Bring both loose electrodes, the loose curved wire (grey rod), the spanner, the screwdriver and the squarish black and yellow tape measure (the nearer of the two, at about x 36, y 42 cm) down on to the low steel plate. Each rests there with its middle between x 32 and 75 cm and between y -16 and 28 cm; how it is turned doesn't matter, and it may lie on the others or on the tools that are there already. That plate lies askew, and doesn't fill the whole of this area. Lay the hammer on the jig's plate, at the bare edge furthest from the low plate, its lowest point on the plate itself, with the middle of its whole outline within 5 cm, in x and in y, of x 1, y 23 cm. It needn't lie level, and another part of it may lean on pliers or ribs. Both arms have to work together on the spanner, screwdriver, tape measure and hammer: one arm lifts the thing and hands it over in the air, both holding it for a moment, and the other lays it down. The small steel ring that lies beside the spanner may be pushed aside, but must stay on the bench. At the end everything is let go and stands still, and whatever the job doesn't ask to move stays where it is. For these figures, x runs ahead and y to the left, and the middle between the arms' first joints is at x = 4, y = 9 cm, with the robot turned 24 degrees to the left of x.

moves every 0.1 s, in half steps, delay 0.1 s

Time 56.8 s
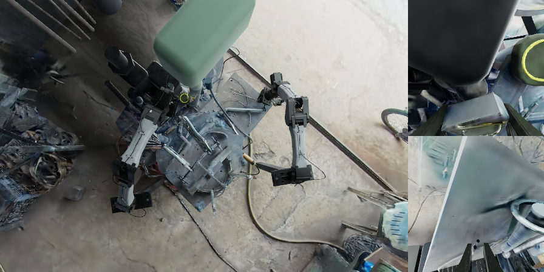C587 R590881323458589485482475405016 L459796305502594534595508471067

R438330494537440538500 L503488488
R427308489544434546506 L502472482502500502490
R418306476548428549506 L502458476506498503490
R413312462550428551518 L515420473524496502490
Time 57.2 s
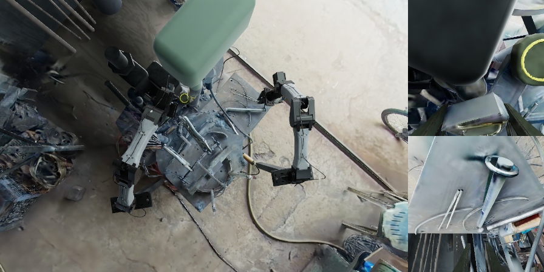C587 R583858320447583484512489401021 L460796305500594534595510472067

R414316454552428551515 L523384470542492500490
R416316452555432553522 L553346471566498484490
R418314452557434555515 L569324472579504471490
R418312448559436558522 L586342460572520462490
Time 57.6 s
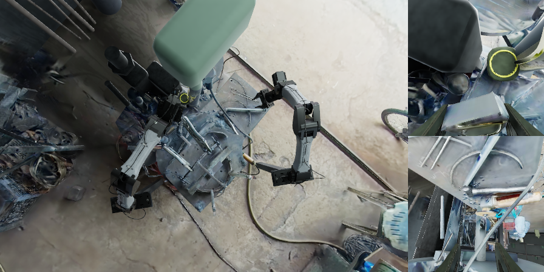C587 R572833313435573481544516412050 L472780302509579561596510473067

R419314444561440558515 L599376451560534459490
R419314440563444560522 L611422446547552464490
R419314436563446562515 L624450439539566467490
R424314433560448564513 L631466434537578473490
